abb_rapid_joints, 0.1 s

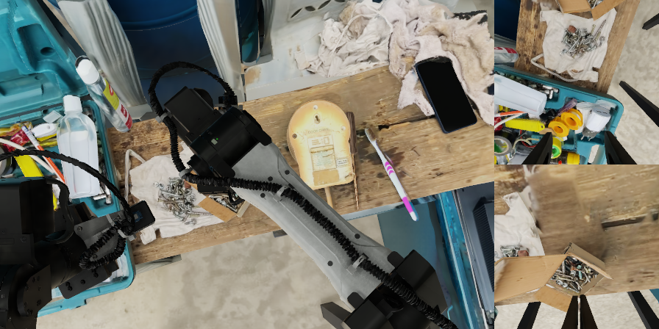R joints 31 125 112 -76 0 40, 366 -31 89, 1 0 -100, -15 -99 -1, 3. L joints -10 88 81 -69 7 64, 310 172 175, 22 -16 -96, -95 -27 -17, 50. Camera 245 -28 818, 19 -4 -98, -22 -98 0
T_ROB_R: MoveAbsJ [30.9,125.5,111.9,-76.0,0.1,39.6], vmax, fine, tool0;
T_ROB_R: g_MoveTo 2.7;
T_ROB_L: MoveAbsJ [-10.3,87.6,81.0,-69.0,7.1,64.2], vmax, fine, tool0;
T_ROB_L: g_MoveTo 50.3;

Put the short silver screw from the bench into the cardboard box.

T_ROB_R: MoveAbsJ [31.6,127.3,111.9,-75.5,-0.3,40.7], vmax, fine, tool0;
T_ROB_R: g_MoveTo 0.0;
T_ROB_L: g_MoveTo 50.2;
